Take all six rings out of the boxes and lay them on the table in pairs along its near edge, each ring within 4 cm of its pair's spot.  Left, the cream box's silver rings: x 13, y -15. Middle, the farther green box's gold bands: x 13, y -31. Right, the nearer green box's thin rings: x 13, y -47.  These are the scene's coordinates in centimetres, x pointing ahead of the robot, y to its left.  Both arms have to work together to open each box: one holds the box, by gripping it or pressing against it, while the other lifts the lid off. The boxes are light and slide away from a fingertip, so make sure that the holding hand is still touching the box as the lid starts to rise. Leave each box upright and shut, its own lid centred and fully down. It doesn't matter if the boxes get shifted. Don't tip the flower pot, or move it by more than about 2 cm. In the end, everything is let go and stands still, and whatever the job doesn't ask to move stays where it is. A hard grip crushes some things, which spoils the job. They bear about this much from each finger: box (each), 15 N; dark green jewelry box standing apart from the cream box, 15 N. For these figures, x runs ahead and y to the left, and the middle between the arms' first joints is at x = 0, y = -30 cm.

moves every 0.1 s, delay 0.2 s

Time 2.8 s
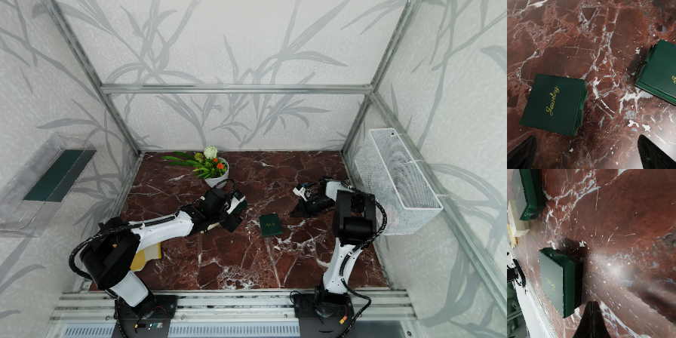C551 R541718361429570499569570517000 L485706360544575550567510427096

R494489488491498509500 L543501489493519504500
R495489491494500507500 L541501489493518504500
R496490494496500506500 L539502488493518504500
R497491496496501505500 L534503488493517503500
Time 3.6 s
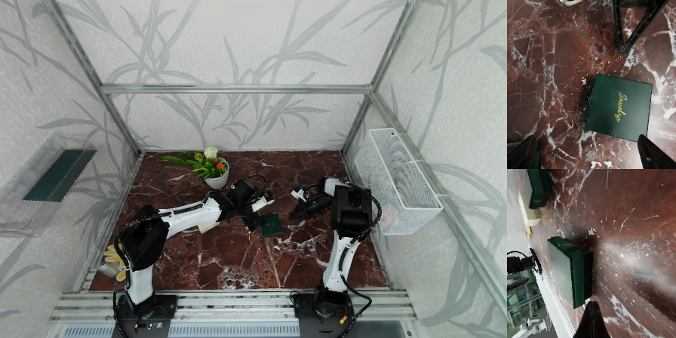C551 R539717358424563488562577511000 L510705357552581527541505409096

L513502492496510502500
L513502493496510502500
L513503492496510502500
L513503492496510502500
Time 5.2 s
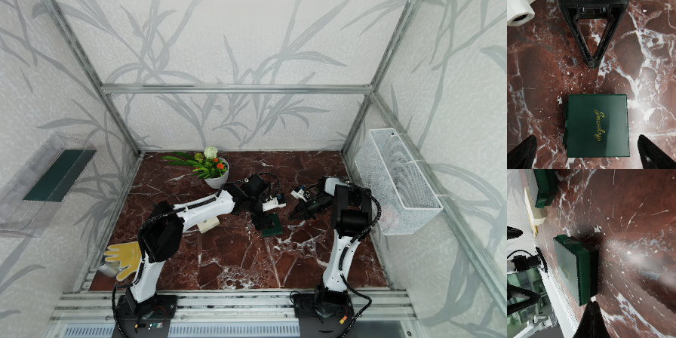C551 R538715357422561486560579509000 L519705354552585510521498402096

hold
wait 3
R496505498 L502508499
R492510497 L504516496501499500500
R492510496 L504516496
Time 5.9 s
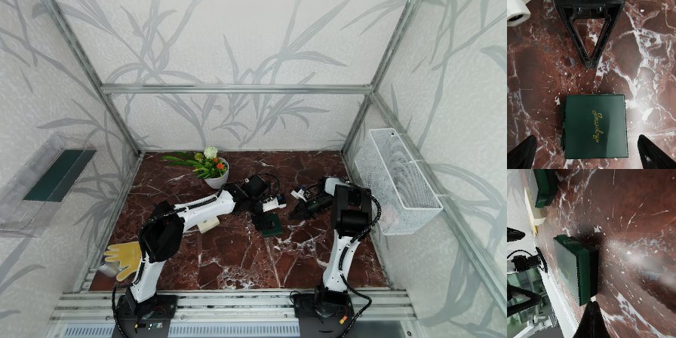C551 R538715357422561486560579509000 L519706354553585509520498402096

R488512493 L503520495
R486513492 L502521498500497501500
R484513492 L501520499501496501500
R486511493 L500519500500496501500
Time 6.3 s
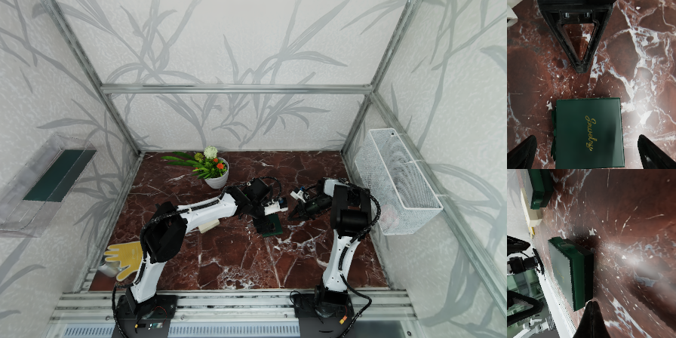C551 R538718357422562487561579510000 L521709351553584508518498402096

R488508495 L499514501501496501500
R488507495 L498510503501496501500
R488507495 L497508503501496501500
R487506495 L497507502500496501500
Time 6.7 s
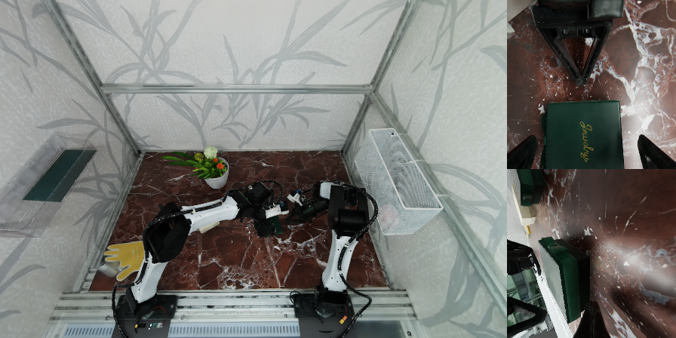C551 R535722356423563487562578511000 L522712350553584508519498402096

R488505495 L496508502500496501500
R490503496 L496508502500497501500
R492501496 L496507501500497501500
R493500496 L498503502
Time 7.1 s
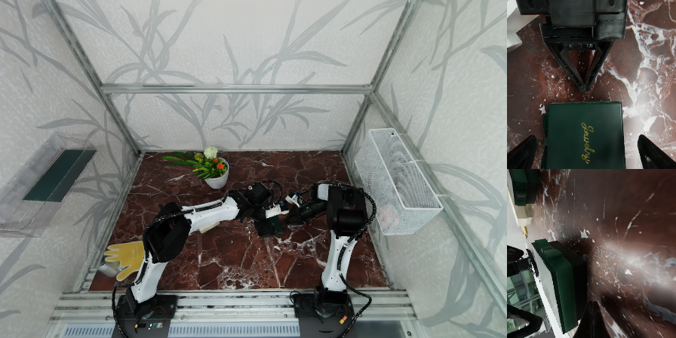C551 R533724355424563487562578511000 L522713351553584509520498402096

R493500495498500503500
R493500494498500503500
R494500495
R496500497
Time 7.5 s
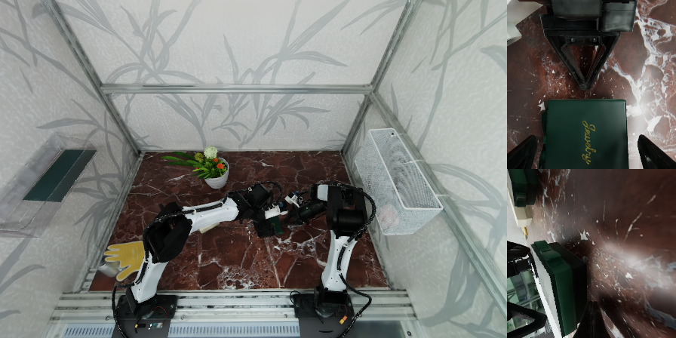C551 R533724355423563487562578511000 L522714351552585510522498402096

hold
hold
hold
hold
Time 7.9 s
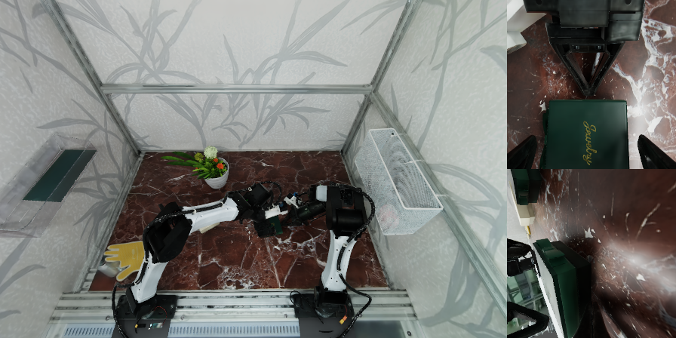C551 R531724354422561486560579510000 L522714351552585510522498403096

R499500499500500499508 L500504500
R498501498 L500508501
R497501498 L500512501
R497500499 L500514501
L501512500
R499499501 L501510500
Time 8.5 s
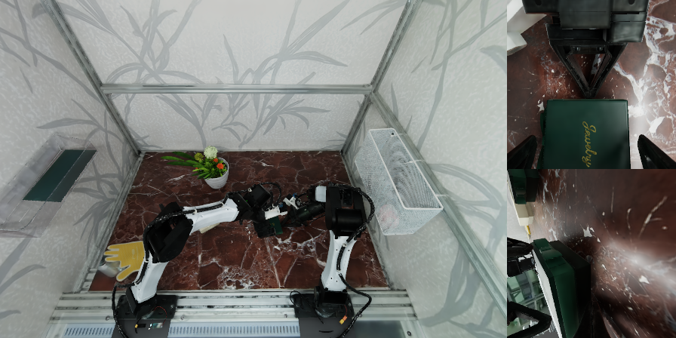C551 R530725353422561486560579509000 L521716351552585510522498403096

R498499500 L502509501
R498499500 L502507501
R498499500 L502506501
R498499500 L501504501
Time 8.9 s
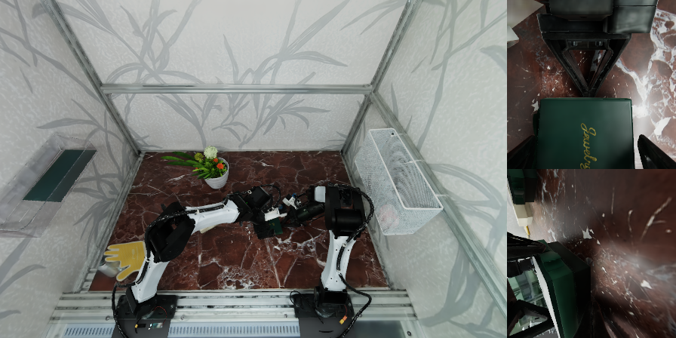C551 R530725353422561486560579509000 L521719351552585510522498403096

R498499500 L500503501
R498499500 L500503500
R498499500 L501503500500500500495
R499499500 L501503500500500500495
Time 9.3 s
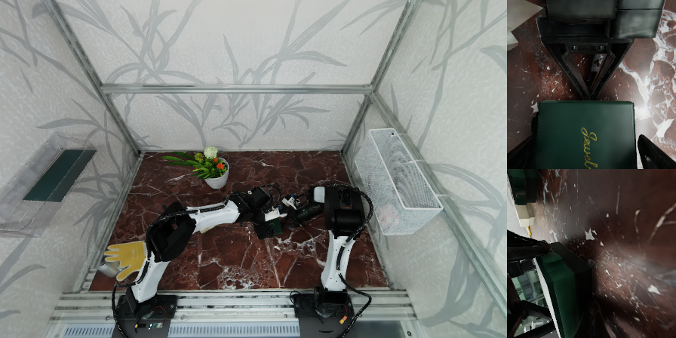C551 R529725353421560486560580508000 L522719351552585510522498403096

R499499500 L500502500500500500495
R499499500 L500501500500500500495
R499499500502499498500 L500500500500500500495
R499499500503499498500 L500500500500500500495
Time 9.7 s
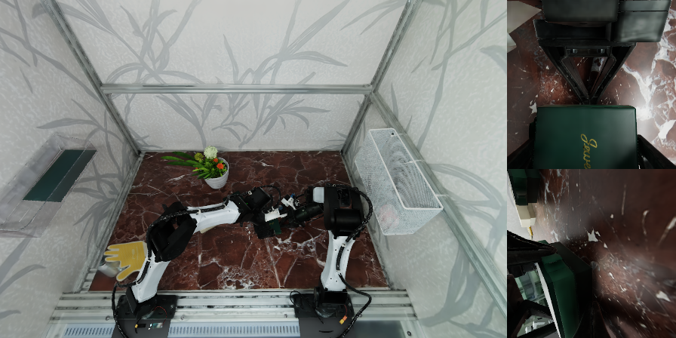C551 R528725353421559486559580507000 L522720351552585510522498403089

R500499500503499498500 L500499500500500500495
R501499500503499497500 L500500500500500500495
R502499501503499497500 L500500500500500500495
R502499500503499497500
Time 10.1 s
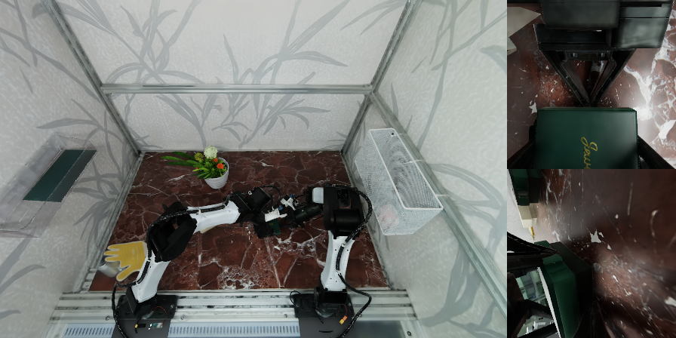C551 R527725353420559486558581507000 L522720351552585510522498403085

R502499500503499497500 L500500500500500500508
R502499501502499497500
R502499501501499497500
hold
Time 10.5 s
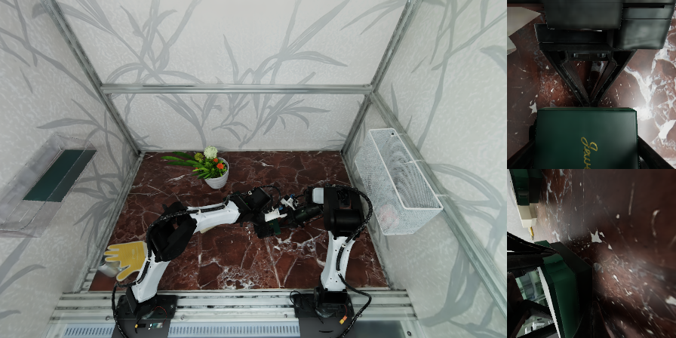C551 R527725353421559486559581508000 L522720351552585510522498403085

hold
hold
hold
hold
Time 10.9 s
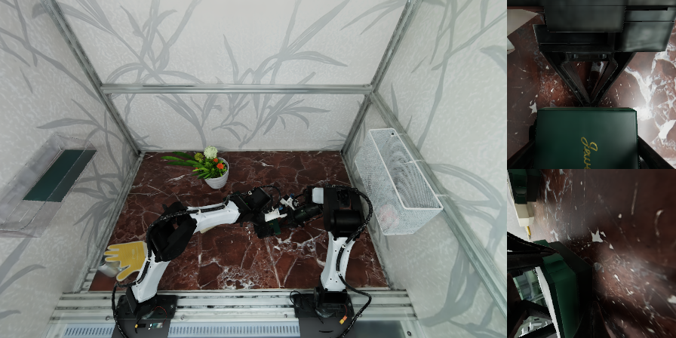C551 R527725353422561486560579509000 L522720351552585510522498403085

hold
R500499501 L500497500
L500495500501500499500
L500491500
L500488501502500498500
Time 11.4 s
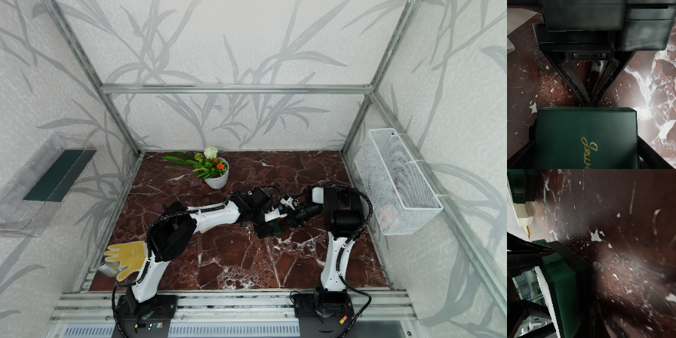C551 R527725353422561486561579509000 L522720351552584510522498403085

R499499501 L500484501502500498500
R498499500 L499481501503500497500
R498499500 L500477501503500496500
R498499500 L500472501504500496500
R497499500 L500466501504501495500
R497499500 L501462502505501494500
R497499500 L501462502505500494500
R498500500 L500464502505500494500
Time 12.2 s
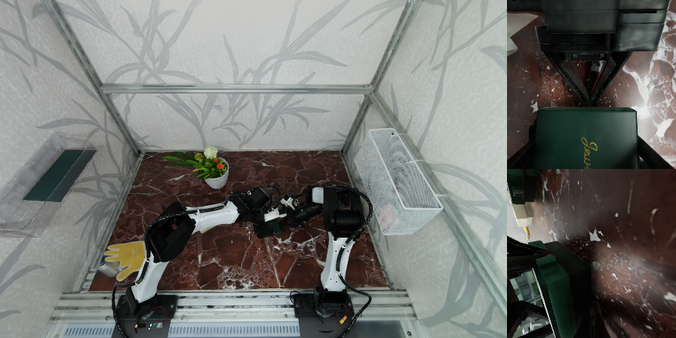C551 R527725353423562486561579509000 L521718351553584511522499402085

L500468502504500495500
L500470502504500495500
L501469502504500495500
R499500498 L501468502504500495500
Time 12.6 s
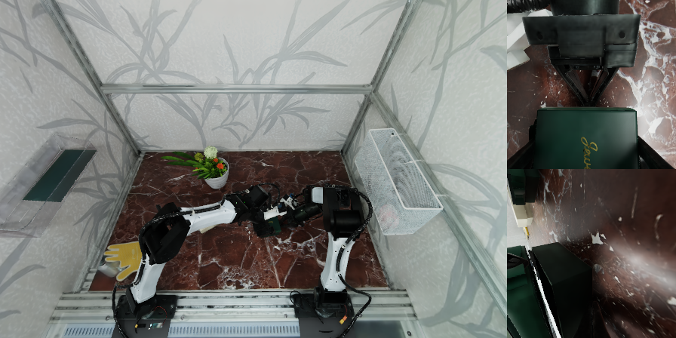C551 R527725353423562486561579510000 L521714351555582513522500402085

R499499499 L501469502504500495500
R499499499 L500472502504501495500
L500475502504501496500
L500477502503500496500
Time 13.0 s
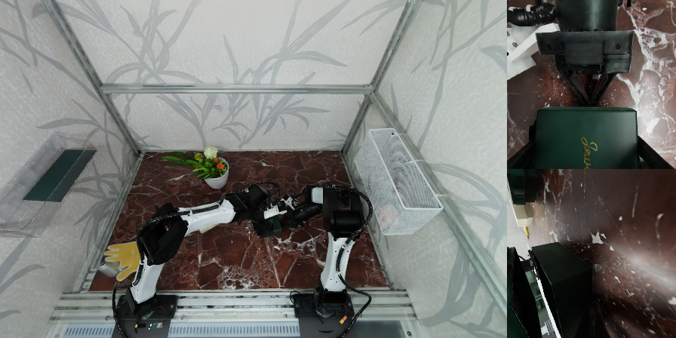C551 R527725353423562486561579510000 L522711351557581514522501403085

L500477502503500496500
L500477502503500496500
L501479502503500497500
L500486502
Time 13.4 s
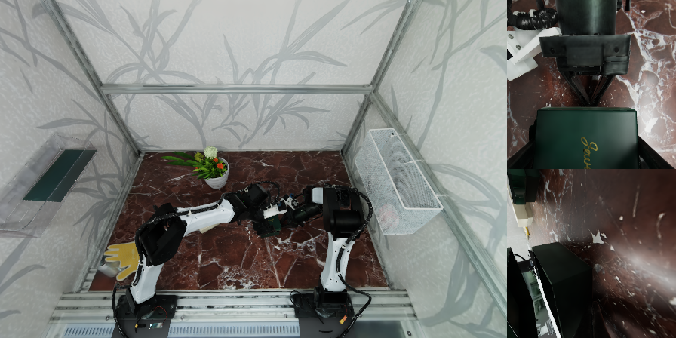C551 R527725353422562486561579510000 L522710351557581514522502403085

L500496501
L499502501
L499503501
L499503501
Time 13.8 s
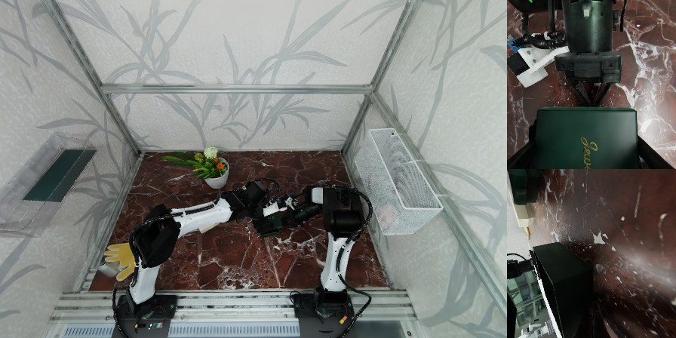C551 R527725353422561486561579510000 L522705351560579516522503403085

L499502501
L500502501
L500502501
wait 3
L501501501
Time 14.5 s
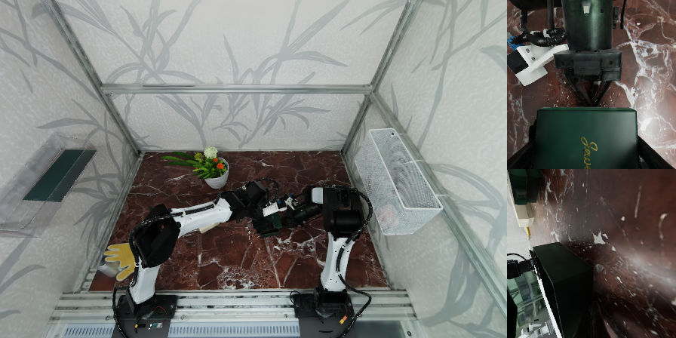C551 R527725353422561486561579509000 L521705351559579516522503403085

L501502501
L500503500
L500503500
R504499501 L491502503500497500500
R508496502 L481502506500494500500
R510490503 L467501509500491500500
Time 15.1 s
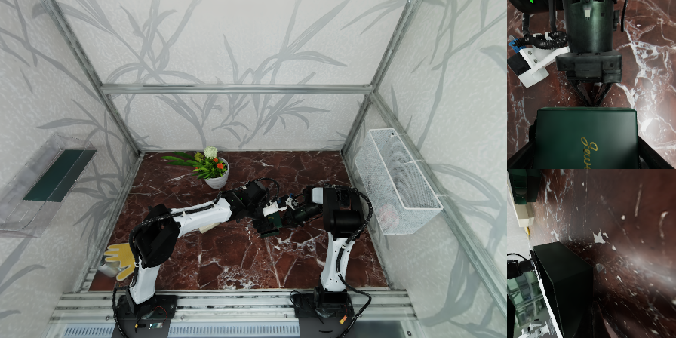C551 R527725353422561486561579509000 L522704352559579516522503403085

R510483504 L458496511500489499500
R510483506503500500500 L467485510502491497500
R509480506504500500500 L470478512503492495500
R508478505503499499500 L469480511503492495500
